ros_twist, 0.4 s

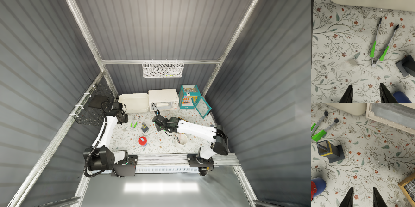R 239 20 184, 55 24 -80, 43 -90 3, 29. L 276 327 175, 33 6 -94, 16 -99 0, 36. Camera -115 49 882, 63 0 -77, -1 -100 -1

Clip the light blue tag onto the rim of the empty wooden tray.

right_twist: {linear: {x: -0.068, y: 0.096, z: -0.002}, angular: {x: -0.05, y: 0.13, z: 0.12}}
right_gripper: {position: 0.028}
left_twist: {linear: {x: 0.000, y: 0.000, z: 0.000}, angular: {x: 0.00, y: 0.00, z: 0.00}}
left_gripper: {position: 0.035}
